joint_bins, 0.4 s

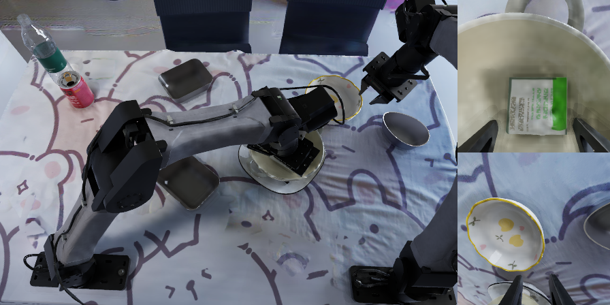R joints 1 112 94 -62 -8 44, 407 -295 117, 15 16 -98, -67 -71 -22, 30. L joints -60 129 109 -52 -6 -24, 270 -103 71, 24 -20 -95, -59 -81 2, 82. Camera -77 -1 737, 46 4 -89, 5 -100 -2

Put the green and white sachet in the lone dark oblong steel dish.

128 128 128 128 128 128 83 128 128 128 128 128 128 229
